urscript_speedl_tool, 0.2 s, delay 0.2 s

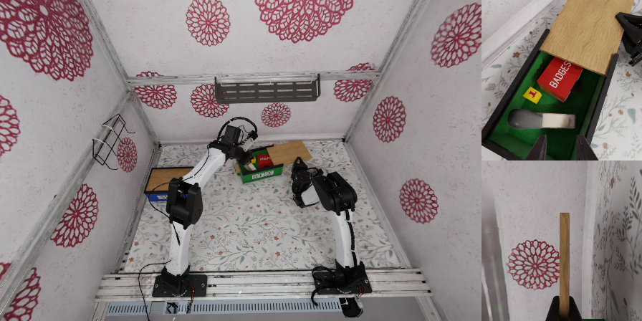R 280 809 666, 17 0 98, 0 100 0, 6. L 24 720 621, 55 71 44, 63 0 -78, 28. Camera 888, -2 77 64, 100 3 0

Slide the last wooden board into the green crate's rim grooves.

speedl(in_tool([-0.019, 0.000, -0.010, 0.00, 0.00, 0.00]), a=5) # right
rq_move(255) # right
speedl(in_tool([0.000, 0.000, 0.000, 0.00, 0.00, 0.00]), a=5) # left
rq_move(179) # left
